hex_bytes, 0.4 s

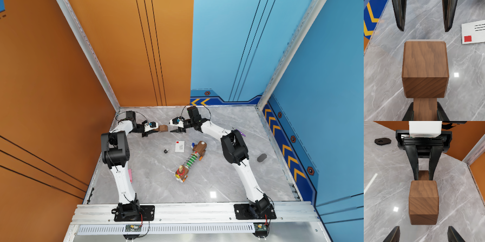R -82 790 584, -93 37 6, -9 -37 92, 55. L -186 818 584, 78 55 29, 9 37 -93, 22. Camera 892, -1 78 63, 100 2 0

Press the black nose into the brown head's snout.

7FE8039437FA7F8801664800800800800800800FFF
